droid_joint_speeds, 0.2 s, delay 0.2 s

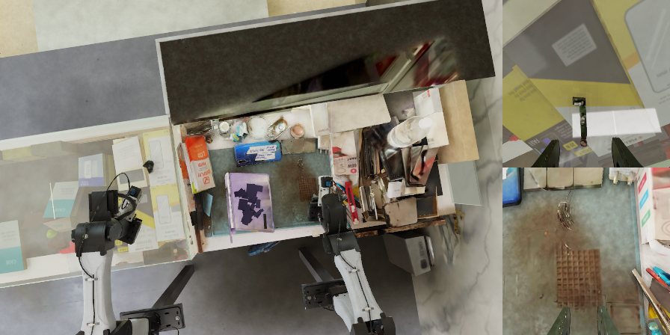R joints 2 81 42 -20 -1 9, 329 -294 76, 51 5 -86, -8 -99 -10, 24. L joints -5 107 107 -89 0 25, 342 280 200, 0 1 -100, -50 -87 -1, 45. Camera 401 -88 1298, 4 -1 -100, -15 -99 0

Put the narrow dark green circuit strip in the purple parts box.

[0.00, 0.00, 0.00, 0.00, 0.00, 0.00, 0.75, 0.00, 0.01, 0.00, 0.00, 0.00, 0.00, 0.50]
